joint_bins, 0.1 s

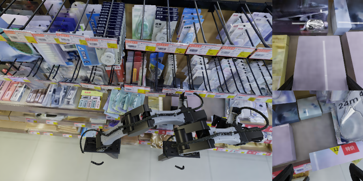R joints -80 65 38 -36 -44 -53, 156 -449 118, 74 -19 -65, -27 -96 -2, 93. L joints -75 129 102 -47 -41 -68, 229 -216 70, 69 -5 -72, -4 -100 3, 77. Camera -126 40 924, 48 1 -88, 5 -100 1

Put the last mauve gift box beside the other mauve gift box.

128 128 128 128 128 128 255 128 131 131 128 128 129 197
